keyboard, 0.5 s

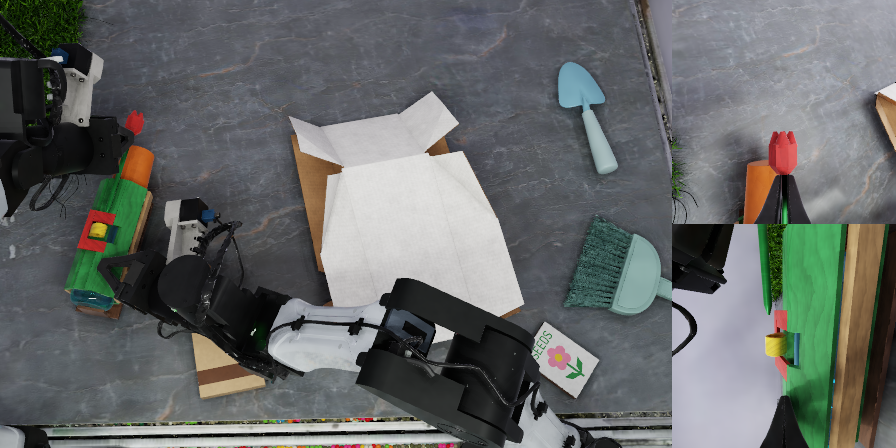R -236 769 235, -87 29 40, 29 95 -5, 0. L -232 749 401, 39 75 54, 92 -35 -19, 5. Camera 850, 5 93 36, 100 -5 0

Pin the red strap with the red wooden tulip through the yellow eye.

L> a1 s1 x5
